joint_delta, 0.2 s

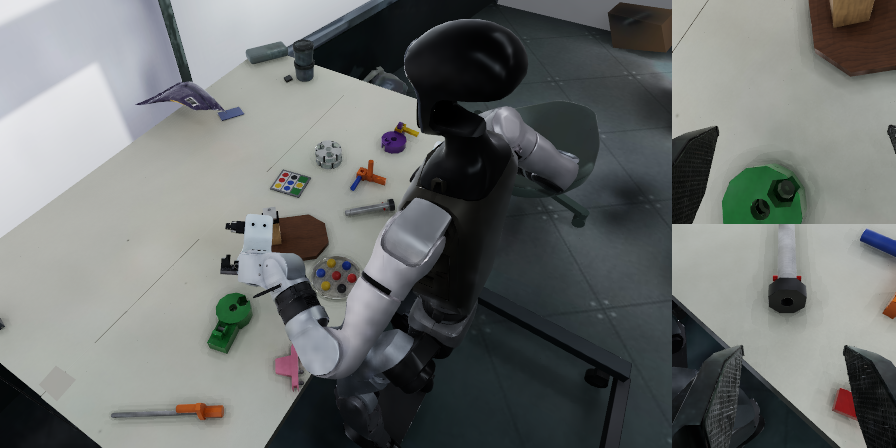R joints 39 -31 -23 -3 16 -15 61, 115 -232 63, 62 56 -55, 68 -74 1, 46. L joints -16 54 -9 -25 -12 52 -43, 293 169 109, 51 -39 -77, -78 -59 -22, 84. Camera -109 506 825, 34 -54 -77, -84 -53 0

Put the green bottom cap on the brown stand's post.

R503498499503500499501499 L413540387480549592493500
